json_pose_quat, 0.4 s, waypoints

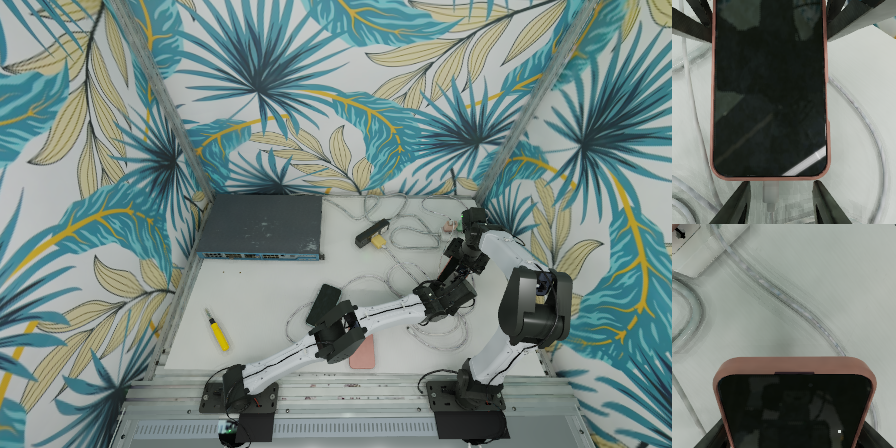R 375 -381 91, 23 -21 -95, -65 -76 1, 74. L 289 -317 55, 58 -49 -65, -65 -76 -1, 40. Camera -106 59 897, 62 -2 -78, -1 -100 1
{"right": {"position": [0.375, -0.381, 0.091], "rotation": [0.062, 0.927, -0.339, 0.148], "gripper": 0.074}, "left": {"position": [0.289, -0.317, 0.055], "rotation": [0.142, 0.852, -0.314, 0.393], "gripper": 0.040}}

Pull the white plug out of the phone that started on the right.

{"right": {"rotation": [0.062, 0.927, -0.340, 0.148], "gripper": 0.060}, "left": {"position": [0.293, -0.315, 0.049], "rotation": [0.135, 0.854, -0.323, 0.386]}}
